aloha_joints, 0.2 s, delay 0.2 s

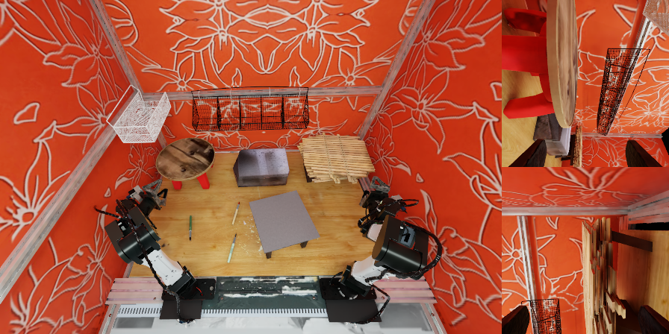R joints -32 85 22 60 -18 88, 363 -468 170, 97 -24 -7, -7 2 -100, 92. L joints 44 100 35 64 64 -89, 371 454 183, 94 -34 0, 0 0 100, 68. Camera -159 35 909, 66 2 -75, 0 -100 -3
[0.764, 1.739, 0.604, 1.123, 1.114, -1.555, 0.73, -0.558, 1.491, 0.376, 1.045, -0.315, 1.542, 0.99]

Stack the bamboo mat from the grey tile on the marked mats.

done
